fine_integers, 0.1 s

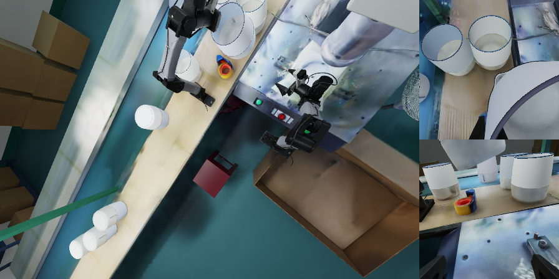R 315 -104 130, 14 98 -15, 98 -16 -11, 92. L 322 286 349, 67 1 -74, -6 -100 -7, 9. Camera -38 -136 982, -19 21 -96, 54 -79 -28
31462,-10357,13022,-14754,-11474,-11590,9200,32168,28605,34914,-28839,1334,-11184,917

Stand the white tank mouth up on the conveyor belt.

31469,-10357,13019,-14750,-11481,-11601,9200,30227,32328,37639,-28096,-406,-11824,0
